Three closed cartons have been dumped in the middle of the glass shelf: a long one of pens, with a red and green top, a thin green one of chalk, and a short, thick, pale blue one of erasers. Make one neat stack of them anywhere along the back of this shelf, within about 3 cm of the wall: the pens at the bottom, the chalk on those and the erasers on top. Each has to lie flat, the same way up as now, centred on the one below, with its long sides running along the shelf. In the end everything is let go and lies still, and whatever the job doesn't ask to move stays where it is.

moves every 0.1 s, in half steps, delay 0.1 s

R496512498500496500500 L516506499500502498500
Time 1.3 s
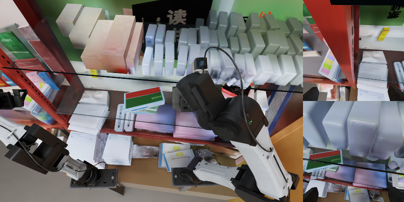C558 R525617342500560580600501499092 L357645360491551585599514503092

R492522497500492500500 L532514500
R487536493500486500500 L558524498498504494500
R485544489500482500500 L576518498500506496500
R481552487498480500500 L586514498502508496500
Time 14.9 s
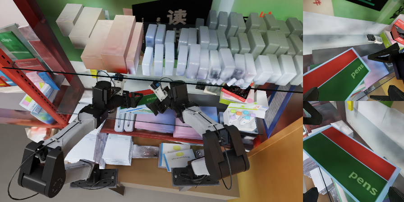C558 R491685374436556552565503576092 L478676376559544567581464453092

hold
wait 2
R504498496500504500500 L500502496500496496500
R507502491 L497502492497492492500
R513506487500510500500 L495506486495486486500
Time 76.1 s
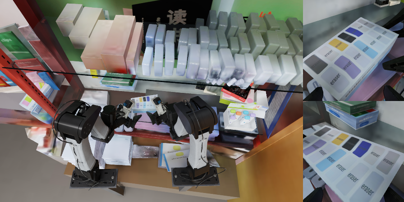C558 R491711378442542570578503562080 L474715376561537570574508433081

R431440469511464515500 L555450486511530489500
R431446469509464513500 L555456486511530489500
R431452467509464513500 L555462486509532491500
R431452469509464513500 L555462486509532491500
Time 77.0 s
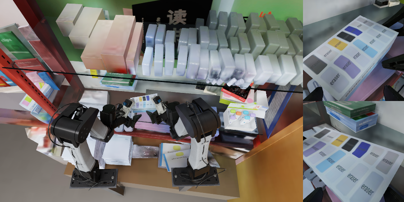C558 R491710378442542570578503562080 L474714375560538570574507433081

R434422475511468515500 L548428498517530491500
R432404477513468515500 L544408501517532491500
R428390479513468515500 L542392503519532489500
R421376486513468515500 L533380510521534488500
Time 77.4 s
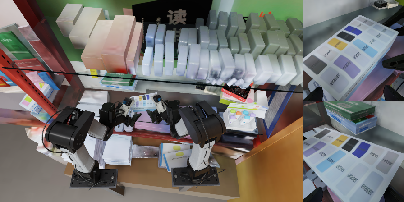C558 R491705378442543570578503562080 L474709376561539569573506432081

R417366490513470517500 L527372514521536490500
R402372503513474517500 L514374529523538490500
R391382514513478517500 L505380540523542490500
R381410521509480515500 L497412546521544490500
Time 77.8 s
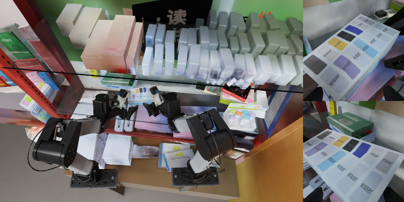C558 R485691384443541571579503562080 L468697382562539568573505431081

R379438523505484514500 L497436544519548489500
R395466512501482510500 L514458527515548489500
R396480508497482508500 L516470523513550489500
R391474514499484510500 L512464529515550489500
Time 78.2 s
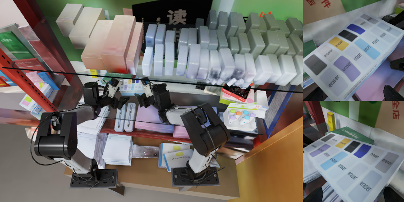C558 R476688392446540574581503558080 L459694392565539566570505428081

R392466510503482512500 L516458527519546487500
R390464510503482512500 L514456529521546486500
R385466513503484512500 L512460531517548485500
R388468506503482512500 L518460525519546485500
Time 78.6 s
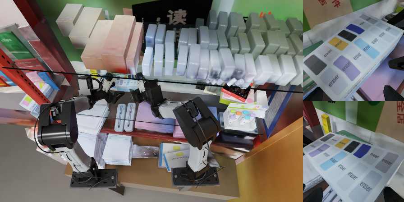C558 R469687400450540577584503554080 L452694401568539562566505425081

R386466507503482512500 L516458529521544484500
R382466511501482512500 L513458533519544485500
R386466507503482512500 L518460529521544482500
R382466505503482514500 L514460531523542482500
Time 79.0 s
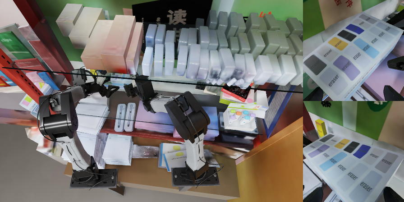C558 R461686408454539579587503549080 L444693410571538559562506422081

R378468507501482512500 L513462535521542482500
R382468503501482512500 L519462533521540480500
R384470499503480514500 L521464533523540480500
R387472496503480514500 L524466528521538480500
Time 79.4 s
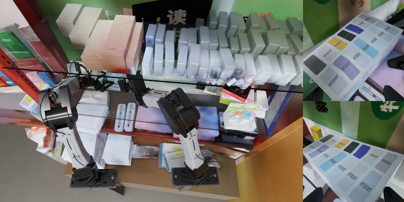C558 R454686416458539582589503545080 L438693418574538555558505419081

R387474492503480512500 L526468526523536480500
R398474480503478512500 L537468511521534480500
R404476473503476512500 L543472507521532480500
R406480473501476512500 L545476507519530481500
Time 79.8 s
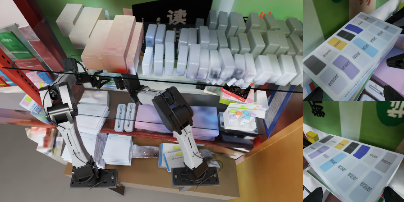C558 R450687420460538583591504542080 L433694423576538553555507417081

R404482475501474510500 L545480507516528479500
R404484471501474510500 L544480503514528479500
R405482467503474512500 L548478498514528477500
R407480463503472512500 L550478498514526477500
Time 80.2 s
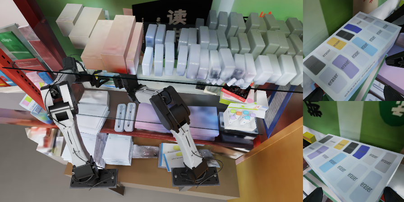C558 R448689423462539584592504540080 L432696425577538552553508416081

R409480463503472512500 L552478498514526477500
R409482465503472512500 L550480498512526477500
R407480463505472512500 L550480496512526477500
R409476461505472512500 L552476494514524477500
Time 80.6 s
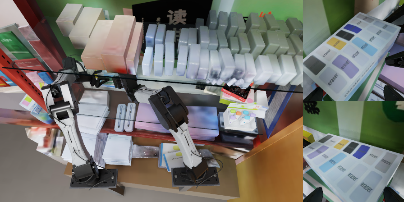C558 R448691424463540584592504539080 L431698426577538551552508415081

R411472459505470512500 L554472492514524477500
R413466460505470514500 L556468492512524477500
R413466460505470514500 L555470490510524477500
R413466460505470514500 L555470490512524477500
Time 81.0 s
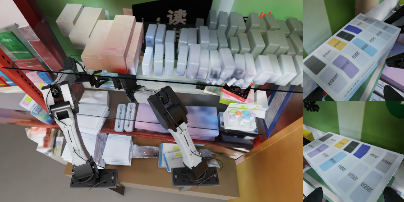C558 R447692424463539584592503539080 L431698427577537551552509415081

R413466460505470512500 L557472490512524477500
R413468458503470512500 L557472490510524477500
R415466460503470512500 L557472490510524477500
R411480459503472514500 L555478490510524477500
R409494459503476514500 L553486490510526475500
R410510457501474512500 L555502488508524475500
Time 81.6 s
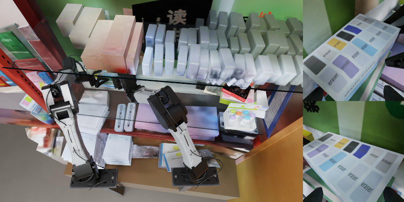C558 R447692424463539585592504538080 L430698427578537551551510415081

R414516454501474510500 L557510486508524475500
R416510454501472510500 L559510482506524475500
R418506452501470510500 L561514479504522474500
R418498450501470508500 L561510479504522474500
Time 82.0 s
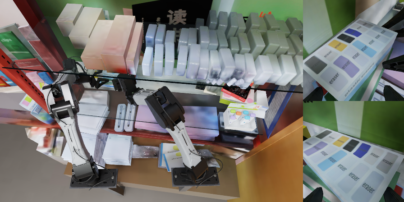C558 R447698424464539585593504537080 L430701427578537551551511415081

R420498448499470508500 L560510477500522474500
R420502446497470508500 L560512475496522476500
R420508446497470508500 L560516475496520476500
R420514446496470506500 L558520478496520476500
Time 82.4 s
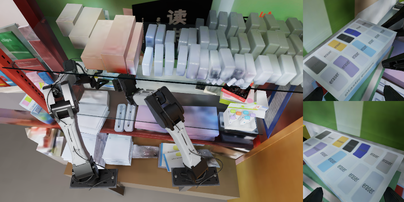C558 R447698425465539585593504537080 L430702427578536551550511414081

R420518444494468506500 L560526475492520477500
R420518444494468506500 L560526475492518479500
R420518444494468506500 L558524478494518478500
R419518442494468506500 L560526475490518479500
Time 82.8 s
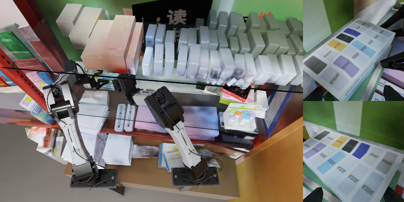C558 R447698425465539585593504536080 L430702427579535551550512414081

R419518442494468506500 L560526475490518479500
R419518442494468506500 L560526475490518479500
R419518442492468507500 L560526475490518479500
R419518442492468507500 L560526475490518479500
R419518442494468506500 L560526475490518479500
R419518442494468506500 L560526475490518479500
R444508450494474504500 L541518485491514483500
R469496458494482502500 L522512494493510486500
R483500467494488500500 L508514497493506490500
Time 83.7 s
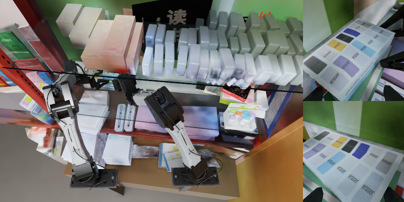C558 R447698425465538585593504536080 L430702427579535550550510414081

R498504474494496498500 L496518500498502494500
R514500479 L482518503
R531496480496500498500 L468516504498500496500
R534470477 L466490503
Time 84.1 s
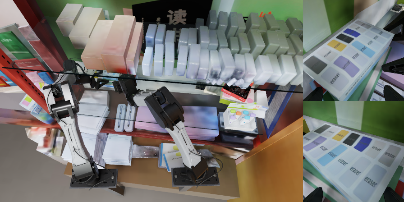C558 R448702421464542583592504538080 L430702426580536549550507414081

R530440476 L462466499504500498500
R525416464502502502500 L463442483508500499500
R520406450 L467428464508500497500
R517428433 L468436444508502497500
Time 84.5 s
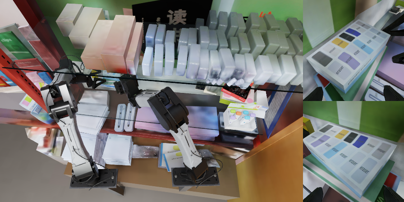C558 R451693418464543583592504538080 L426698423580537548551502414081

R516452425 L469446436512502499500
R510482423 L469468440512502499500
R510492445 L479486457510502497500
R513490457502506502500 L483488465510502499500
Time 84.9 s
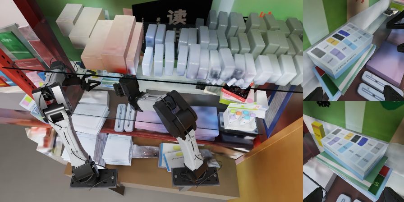C558 R452689407463543582592503539080 L422693414579537548551504414081

R513482461504506504500 L486482469510502499500
R511482459502504504500 L484474469510502499500
R507482461 L482472475510500499500
R508482467 L484476479510500499500
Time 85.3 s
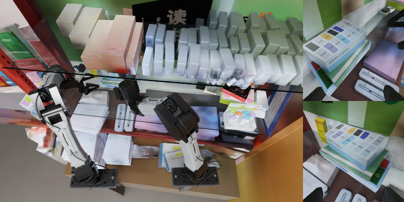C558 R452689402463542583592503539080 L420693410579537548550506414081

R508484471 L489480481508500499500
R508484471 L489480481508500499500
R508484471 L487480481508500499500
R506484471 L487480481508500501500
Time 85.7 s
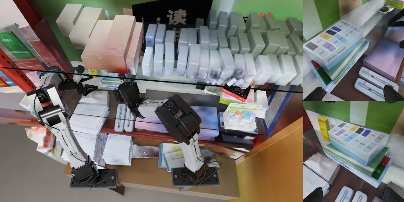C558 R452689400463543583592503539080 L420692408579537548549507413081

R506484477 L487482485506500500500
R509486483 L491484491
R511486487 L492486495
R509486487 L490486497
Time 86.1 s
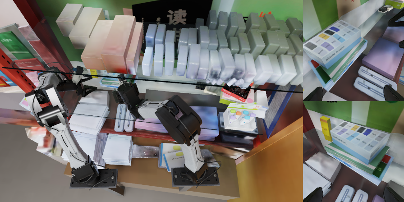C558 R452689398463542583592503539080 L419691406579537548549508413081

R509484487 L492486497
R509484487 L490486497
R509484487 L490486497
R509486487 L490486497
R507488487 L490486497
R505488492 L490486497
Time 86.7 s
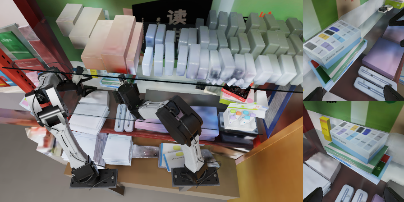C558 R453688398464542583592504538080 L419691406579537548549508413081

R504494494 L492486499
R504498496 L496486500
R502498496 L500488500
R502498496 L500490502
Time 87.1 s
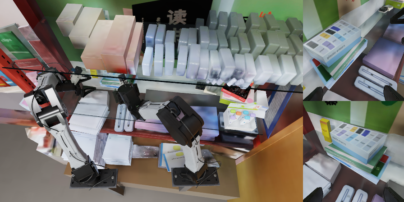C558 R453687397464541584592504538080 L418691406579537549549509414081

R502498496 L500490502
R502498496 L500492502
R502498496 L500492502
R502498496 L500492502
R502496498 L500492502
L500492502
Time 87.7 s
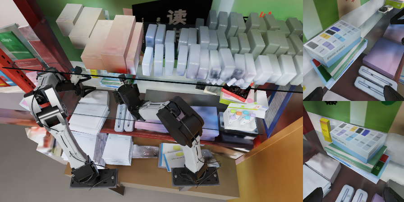C558 R453687397464541584593504538080 L418691406579537549549509414081

L500492502
L500494502
L500494500
L498496500
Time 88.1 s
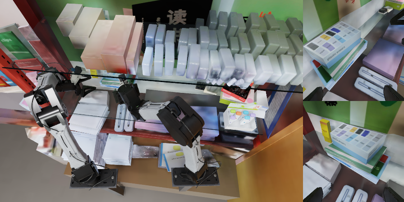C558 R453687397464541584593504538080 L418690406579536549549509414081

L498496500
hold
hold
hold
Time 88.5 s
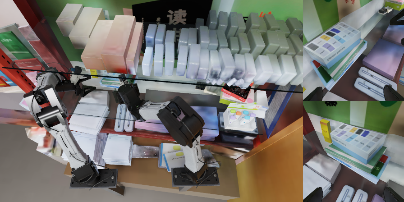C558 R453687397464541584593504537080 L418690406579536549549509414081

hold
hold
hold
hold
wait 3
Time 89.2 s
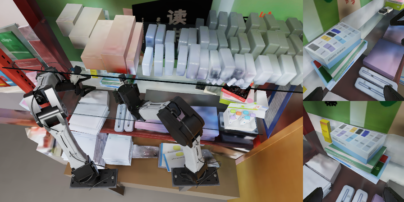C558 R453687397464541584593504537080 L418689406579536549549510414081

hold
hold
hold
hold
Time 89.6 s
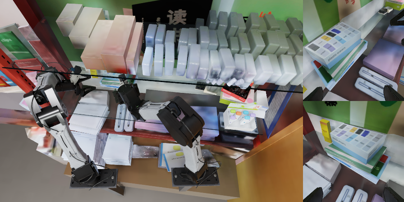C558 R453687397464541584593504537080 L418689406579536549549510414081

done
